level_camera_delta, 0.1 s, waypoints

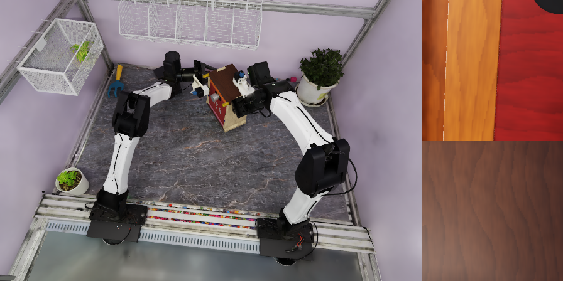R 136 689 550, -24 85 46, 88 -1 47, 67. L 36 684 720, 99 -1 10, 0 100 2, 13. Camera 888, 2 87 50, 100 -2 0

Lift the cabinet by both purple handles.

R500517498497500500489 L500525500498502501487
